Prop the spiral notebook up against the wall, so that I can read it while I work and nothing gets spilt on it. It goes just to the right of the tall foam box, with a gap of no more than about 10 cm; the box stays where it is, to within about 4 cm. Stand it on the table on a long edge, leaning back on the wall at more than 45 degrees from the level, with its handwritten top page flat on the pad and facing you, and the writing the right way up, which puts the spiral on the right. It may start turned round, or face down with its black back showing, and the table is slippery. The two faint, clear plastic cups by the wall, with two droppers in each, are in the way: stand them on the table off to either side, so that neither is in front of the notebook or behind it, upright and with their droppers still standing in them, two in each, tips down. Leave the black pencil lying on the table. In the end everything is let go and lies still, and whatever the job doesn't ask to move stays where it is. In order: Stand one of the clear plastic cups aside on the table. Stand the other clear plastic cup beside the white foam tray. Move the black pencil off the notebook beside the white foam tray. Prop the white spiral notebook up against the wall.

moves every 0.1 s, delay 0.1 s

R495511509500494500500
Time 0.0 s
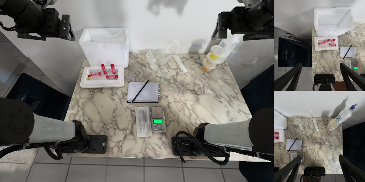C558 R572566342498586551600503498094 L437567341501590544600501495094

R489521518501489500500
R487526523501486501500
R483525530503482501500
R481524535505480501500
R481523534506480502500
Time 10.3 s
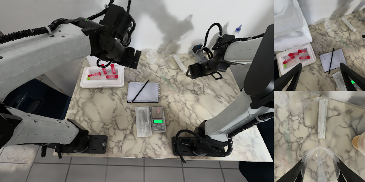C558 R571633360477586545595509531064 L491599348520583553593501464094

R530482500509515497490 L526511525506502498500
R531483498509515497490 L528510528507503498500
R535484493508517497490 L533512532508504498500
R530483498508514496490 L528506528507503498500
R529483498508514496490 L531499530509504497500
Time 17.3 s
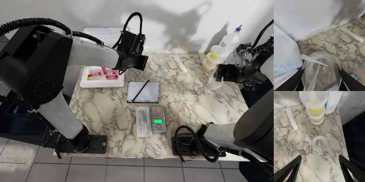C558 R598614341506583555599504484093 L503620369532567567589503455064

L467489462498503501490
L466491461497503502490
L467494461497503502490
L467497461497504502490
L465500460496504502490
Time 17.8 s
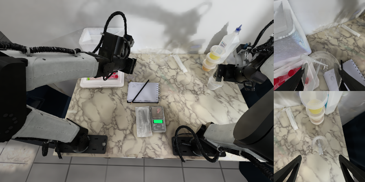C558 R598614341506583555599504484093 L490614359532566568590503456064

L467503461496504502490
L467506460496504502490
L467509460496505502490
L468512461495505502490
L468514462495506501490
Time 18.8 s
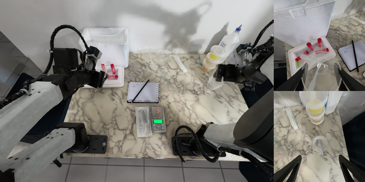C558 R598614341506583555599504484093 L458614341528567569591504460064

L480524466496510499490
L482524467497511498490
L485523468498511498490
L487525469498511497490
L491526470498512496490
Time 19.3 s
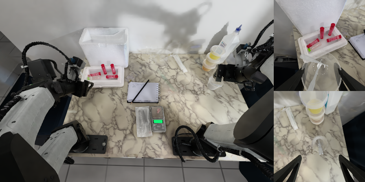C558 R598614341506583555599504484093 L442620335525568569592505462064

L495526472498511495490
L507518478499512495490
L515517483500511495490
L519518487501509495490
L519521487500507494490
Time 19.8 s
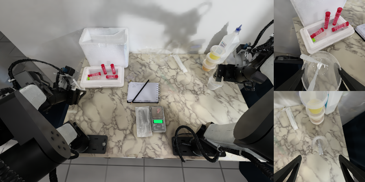C558 R598614341506583555599504484093 L433628329528570566590505457064

L515518490501505495490
L511512494502504496490
L511509495502504496490
L513509495502504496490
L514510494501503495490
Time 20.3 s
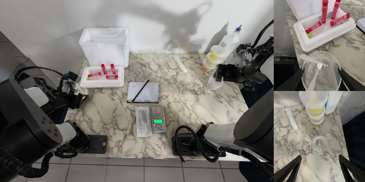C558 R598614341506583555599504484093 L433634328530570565589504455064

L515510493501503495490
L514508493501503495490
L514505494501503495490
L514503493501503495490
L515502493501503495490
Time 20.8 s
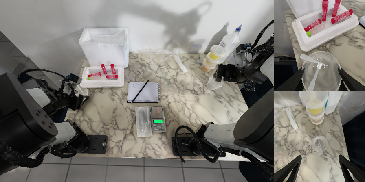C558 R598614341506583555599504484093 L433637328529570565589505454064

L516502492500503494490
L516502492500503494490
L516502492500503494490
L514502493500502495490
L510500495500502496490
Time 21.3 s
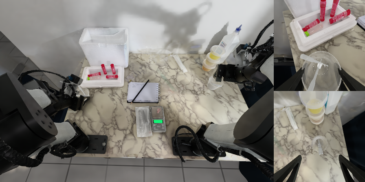C558 R598614341506583555599504484093 L435637327532569565588503453064

L506499496
L503499497
L502500498
hold
hold
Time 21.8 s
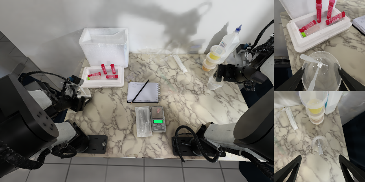C558 R598614341506583555599504483093 L437637326535568565588502452064

hold
hold
hold
L499500500500499500514
L499500500500499500511
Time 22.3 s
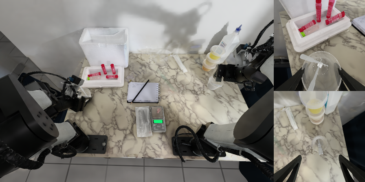C558 R598614341506583555599504483093 L437637326535568565588501452065

L499500500500499501507
hold
hold
hold
L500502500499500500520
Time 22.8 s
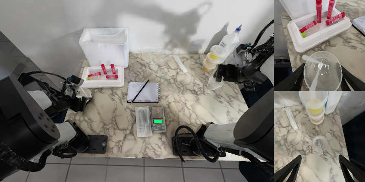C558 R598614341506583555599504483093 L437637326534567565588502452074

L500501500499500500520
L499501500499500500511
hold
hold
hold
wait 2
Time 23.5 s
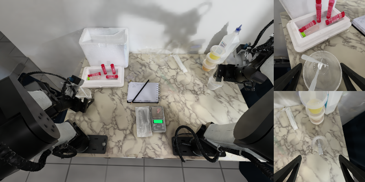C558 R598614341506583555599504483093 L437637326534568565588502452093

L495492493
L490484485
L487475481
L490468480502503501500
L501456482502505499500
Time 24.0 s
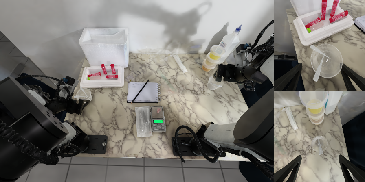C558 R598614341506583555599504483093 L431634322530570565590502457093

L509446484502506497500
L527452493498507499492
L543464498494506499492
L549480499490504498495
L543492499486498499490
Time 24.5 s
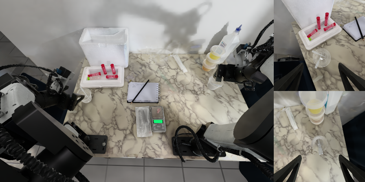C558 R598614341506583555599504483093 L436617320532571563585508448086

L536499502485493501490
L535500507485492504495
L518499509490489505500
L514496516493487507489
L516492522496487509489
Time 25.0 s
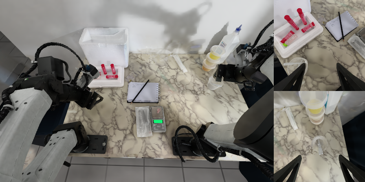C558 R598614341506583555599504483093 L456619317535583543580497441074

L528491525496491509494
L518491524499490507500
L518491526500488507490
L524491526499490507490
L536488527499494507494
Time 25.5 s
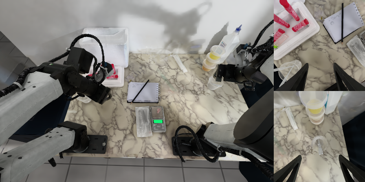C558 R598614341506583555599504483093 L466620319524592530582498443060

L527488526501493504500
L527492524500493504489
L531491523500494504490
L541492523497497506495
L530494517498497505500
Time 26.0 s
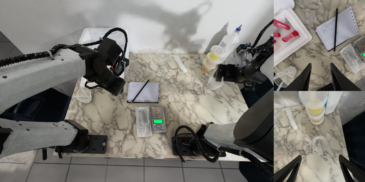C558 R598614341506583555599504483093 L481620325517596521582498443047

L527495514496496506489
L528497511494496507489
L537498513492498508494
L527499509494498506500
L520506506493498508494
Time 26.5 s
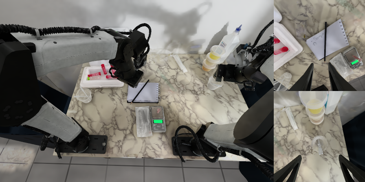C558 R598614341506583555599504483093 L497619331512599513582498443036

L516511503492498509494
L519515504492499509500
L513512501494500507500
L504511499496499506500
L499510499497499505500
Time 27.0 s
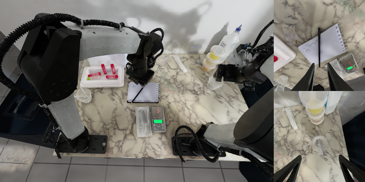C558 R598614341506583555599504483093 L504624333504600503582498443031

L499512499498499504500
L499512500498500504500
L500511500499500503500
L500511500499500503500
L500511501499500503500
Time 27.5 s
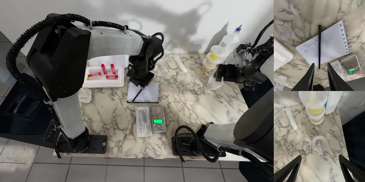C558 R598614341506583555599504483093 L504628332501600500583499444031

L501512501
L501511502
L501507502
L501506502
L501505501
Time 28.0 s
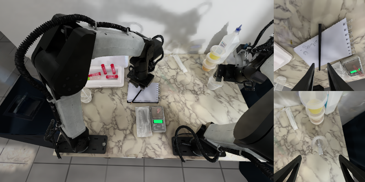C558 R598614341506583555599504483093 L504630332499600498583500444031

L501505501
L500505501
L500505501
L500505501
L500504500
L499503500
L498502500
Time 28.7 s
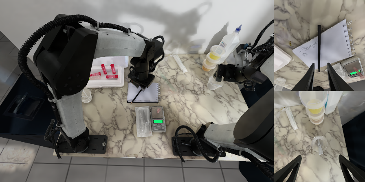C558 R598614341506583555599504483093 L505631333499600499583500444031

L497501500
L498501500
hold
hold
hold
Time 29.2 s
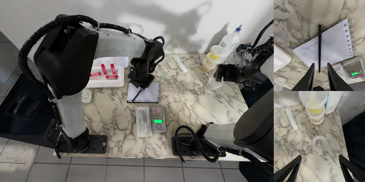C558 R598614341506583555599504483093 L504632333498600499583501444031

L499503500
L499506500
L499506501
L500507501
L500508502
L500507502
L500507502
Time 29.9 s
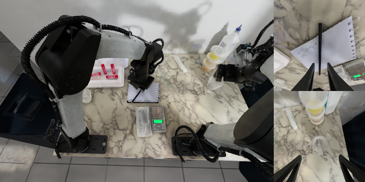C558 R598614341506583555599504483093 L504634332498600499583501444031

L501507502
L500508502
L500509502
L500509502
L501508502
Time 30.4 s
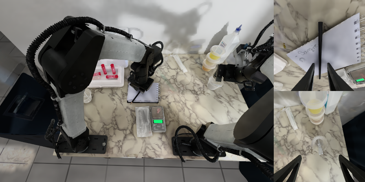C558 R598614341506583555599504483093 L504637332498600499583501444031

L501508502
L500509502
L500511501
L500500500
hold
L500499500
L501498501
L501497501
L501496501
L501497501
L501497501500500500469
L501497501500500500469
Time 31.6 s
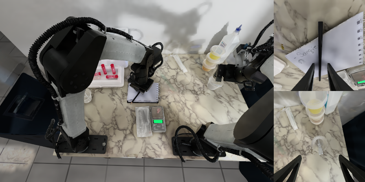C558 R598614341506583555599504483093 L504638332498600499583501444021

L501497500500500499489
L501497500500500499495
L501497500500500499495
L501497500500500499495
L501482500
L501467500
L501468500
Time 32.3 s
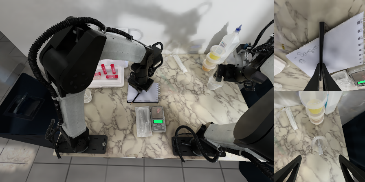C558 R598614341506583555599504483093 L504638332497600498583501444006

L501473500
L499482497
L499486497
L501488500
L502491502
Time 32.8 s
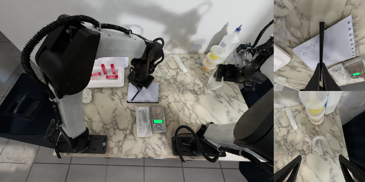C558 R598614341506583555599504483093 L503632332497600498583502444006

L502496502
hold
hold
hold
R484503499497498505491 L489496494
R469506498494496509491 L477490488
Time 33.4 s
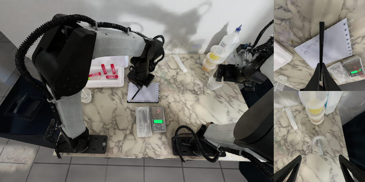C558 R598614341506583555599504483092 L504630332498600499583501444006

R457508496491496512495 L467487481
R450510493489496515490 L461492478
R449509491488497516490 L459500476498501503495
R450509489487498517494 L459507475497502503495
R448509489486497518489 L459509475497502503495
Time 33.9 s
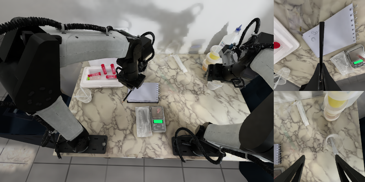C558 R583617342493587549599513491076 L493624326500600502584501446006

R447510488486497519490 L460508476498503503495
R446510488486497519495 L461507477498503502495
R446509487486498519490 L462509478498503502495
R446508487486498519490 L461511477498503502495
R446507487486498519495 L462513476497503503495
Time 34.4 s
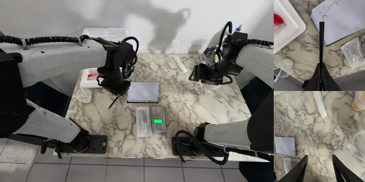C558 R566621341477590537596527495061 L480624319500600502584501446006

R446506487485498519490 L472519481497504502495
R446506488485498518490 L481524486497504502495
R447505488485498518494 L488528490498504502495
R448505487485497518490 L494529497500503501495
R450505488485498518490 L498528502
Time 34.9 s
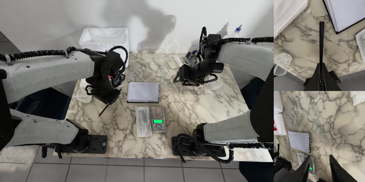C558 R545625339458588522590544496044 L469629312498600498584501445006

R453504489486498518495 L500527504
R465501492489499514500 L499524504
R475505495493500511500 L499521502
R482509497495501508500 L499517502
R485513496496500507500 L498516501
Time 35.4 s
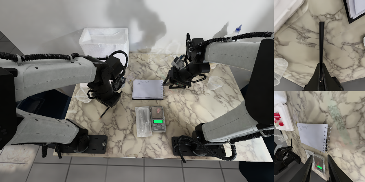C558 R532628337446584511584555493037 L469635312499600500583501445006

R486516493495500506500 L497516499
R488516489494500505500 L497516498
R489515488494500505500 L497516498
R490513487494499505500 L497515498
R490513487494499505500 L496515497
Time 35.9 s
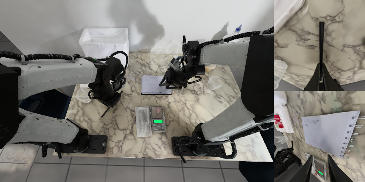C558 R529632339444582511582557494037 L470636313499600501583501445006

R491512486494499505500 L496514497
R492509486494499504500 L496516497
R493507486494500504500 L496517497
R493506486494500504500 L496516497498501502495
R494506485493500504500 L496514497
